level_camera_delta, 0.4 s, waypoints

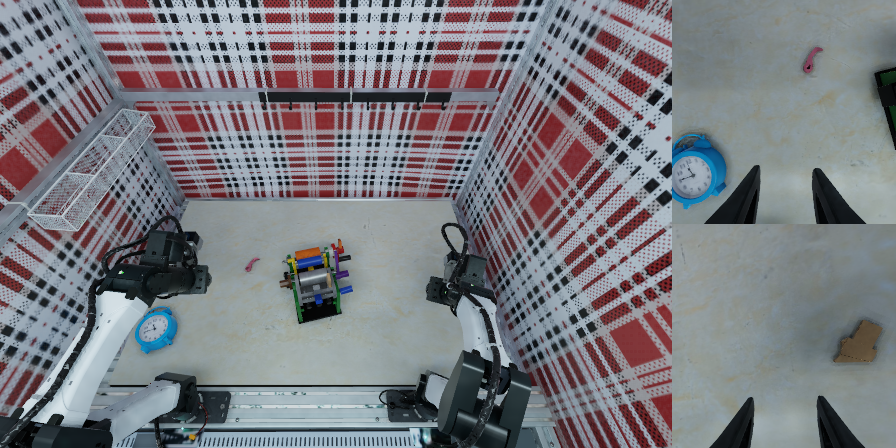R 300 788 406, -5 85 53, 97 17 -18, 46. L -354 675 382, 1 86 50, 100 -1 0, 38. Camera 879, 0 76 65, 100 0 0

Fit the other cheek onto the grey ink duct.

R561497514495543487501 L500500500500501499500
